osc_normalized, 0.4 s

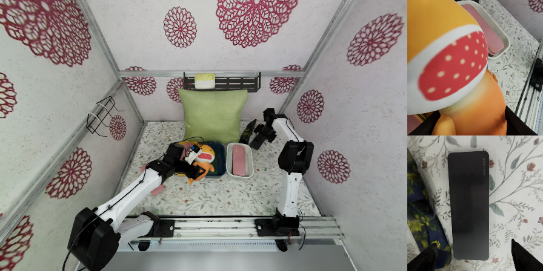R 518 -364 88, 27 -15 -95, -68 -73 -7, 85. L 246 75 165, 24 -72 -64, -74 -57 36, 62. Camera -56 58 793, 64 -1 -77, -1 -100 0

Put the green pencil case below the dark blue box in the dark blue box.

[0.001, -0.034, -0.040, -0.001, -0.002, -0.030, -0.99, -0.441, -0.288, -0.174, -0.001, 0.000, -0.517, -0.36]
